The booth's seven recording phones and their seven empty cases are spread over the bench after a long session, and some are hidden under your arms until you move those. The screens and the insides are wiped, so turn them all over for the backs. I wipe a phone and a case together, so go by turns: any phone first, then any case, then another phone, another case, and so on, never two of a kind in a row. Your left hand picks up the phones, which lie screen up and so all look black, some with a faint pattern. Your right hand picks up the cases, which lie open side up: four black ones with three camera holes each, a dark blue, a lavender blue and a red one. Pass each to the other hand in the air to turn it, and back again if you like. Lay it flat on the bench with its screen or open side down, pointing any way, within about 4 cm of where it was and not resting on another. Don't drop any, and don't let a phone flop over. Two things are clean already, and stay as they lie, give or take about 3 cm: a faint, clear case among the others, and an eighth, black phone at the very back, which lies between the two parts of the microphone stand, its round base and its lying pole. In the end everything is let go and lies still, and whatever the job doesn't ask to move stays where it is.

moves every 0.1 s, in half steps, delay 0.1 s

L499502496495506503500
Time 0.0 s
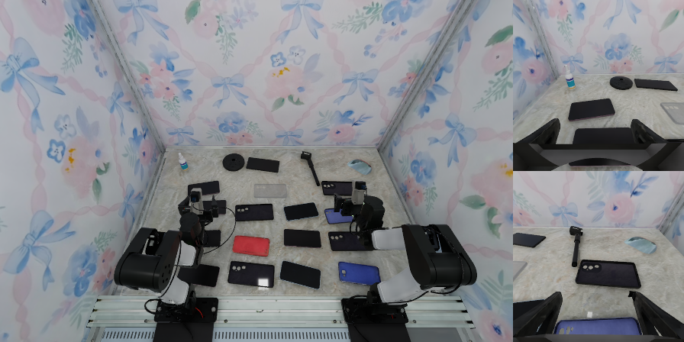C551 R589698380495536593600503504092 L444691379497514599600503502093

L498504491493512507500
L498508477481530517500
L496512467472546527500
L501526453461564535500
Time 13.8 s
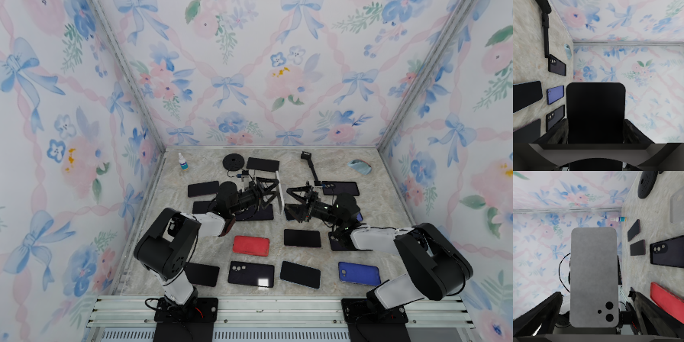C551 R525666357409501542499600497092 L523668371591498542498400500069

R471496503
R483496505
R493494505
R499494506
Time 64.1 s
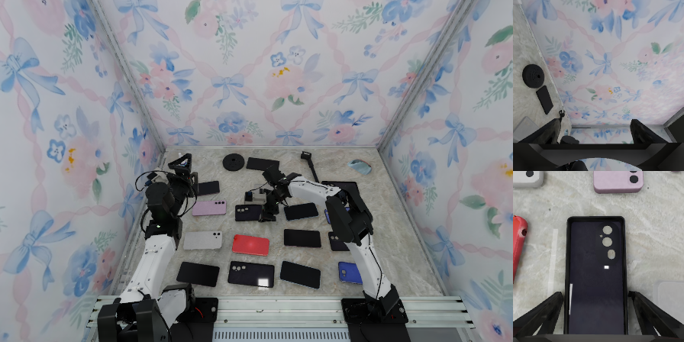C551 R503718370450586498498501600091 L447645383521498598498400498091

R500500500500498500460
R500500500500498500460
R500500500500498500460
R500500500500498500460
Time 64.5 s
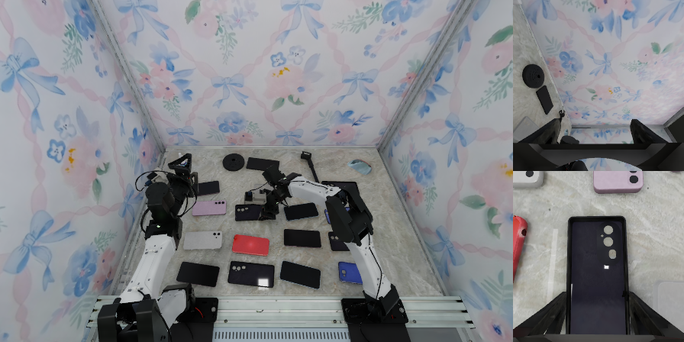C551 R503718370450586498498501600076 L447645383521498598498400498091

R500500500500498500460
R500484500
R500470500
R500434498498502502490
R500398500497504506490
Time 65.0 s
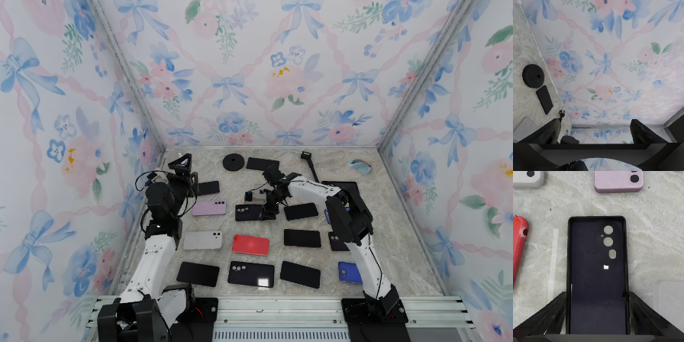C551 R503718370450587497498502600076 L447645383521498598498400498091

R503380496486516518490
R508370491478526530490
R514370482462542548490 L515506495500508500500
R522378480452554558490 L530512489500514500500
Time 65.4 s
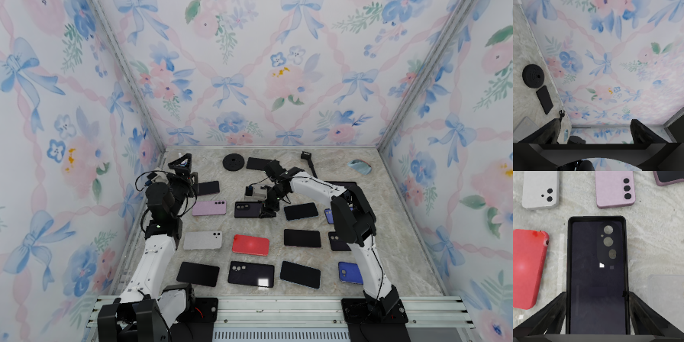C551 R504706367444583493507513599076 L447645383521498598498400498091

R522388480445560565490 L576530474500532500500
R511386484444562571490 L614548458500548500500
R502378488447562576490 L652568441498564500500
R499368494451562578490 L663570433500570500500
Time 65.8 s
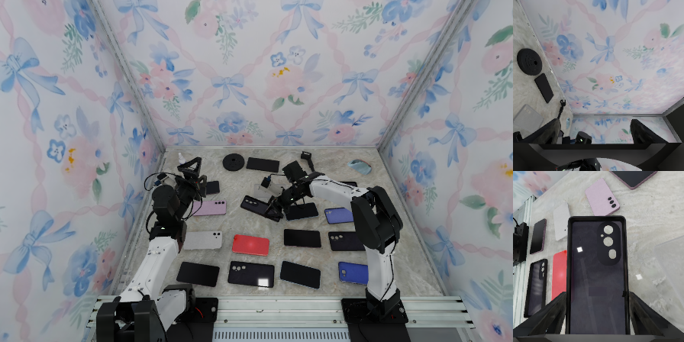C551 R510700362427568492530542585076 L459649379536498593498400499091

R500360500453562579490 L670564430502572500500
R503356507455562579490 L670566430504574501500
R507354507457562579490 L657564432504570501500
R511352508459564580490 L643556433506566499500
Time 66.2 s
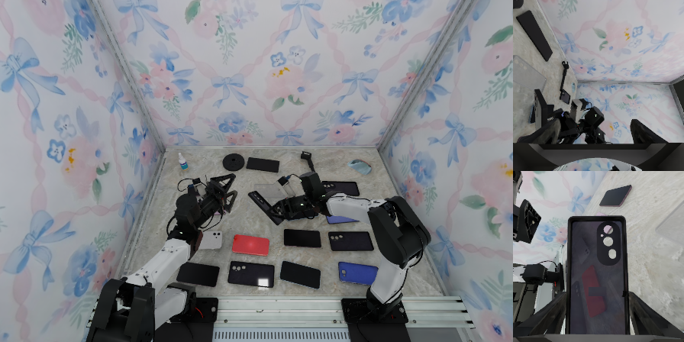C551 R512692358410544504539574554076 L488660369568500573498400502091

R515348509459564580490 L604536444508550500500
R520344512460568580490 L574520455509536498500
R522346512465566577490 L536504470509520498500
R523352508468564573490 L516500481509510498500
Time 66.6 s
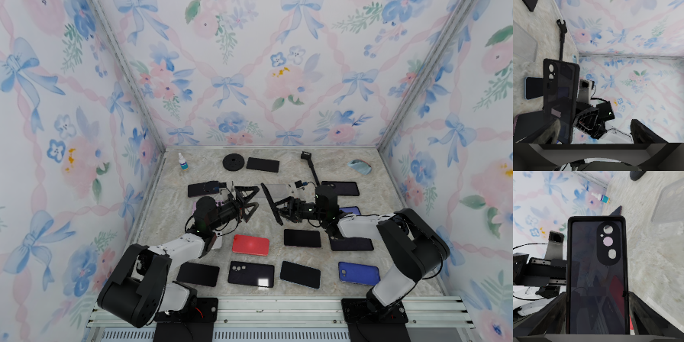C551 R516683356406523526528595517076 L506667361585500553498400503091

R522370512478552561490 L505502487504506499500
R521388516486544550490 L502506488
R521412518497530536490 L502512490
R517430515503520525490 L502514490
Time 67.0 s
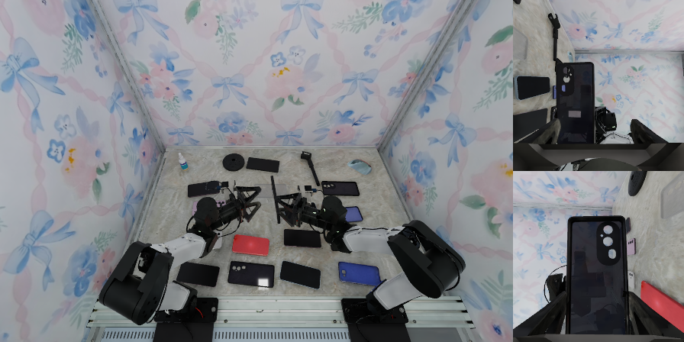C551 R517672356411509545508600496076 L507665360586497551497400499091

R514440511511514518490 L501514492
R511442506513510517490 L501514492
R509442504515506515490 L501510494
R508444501516506513490 L501506496
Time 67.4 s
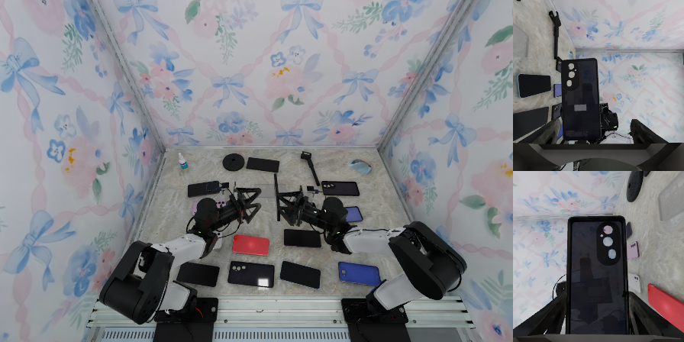C551 R518671357413507549504600492076 L507667359586498550497400500091

R506450499516504511490
R506464499513502508490
R502484500506500503490
hold
